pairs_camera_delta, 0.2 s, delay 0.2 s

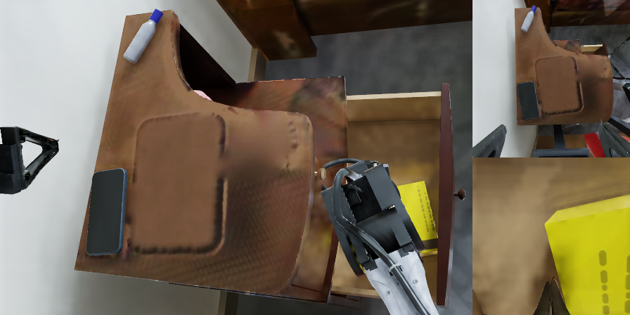R 308 143 1121, 23 22 95, 97 5 -25, 0. L -247 -12 574, 43 -19 88, 90 4 -43, 92. Camera 1196, -39 -29 -87

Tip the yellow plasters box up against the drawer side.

R: position x=+29 y=-10 z=-8 rotation rx=+1.1 ry=+5.9 rz=-2.0 | L: position x=+0 y=+0 z=+0 rotation rx=+0.0 ry=+0.0 rz=+0.0
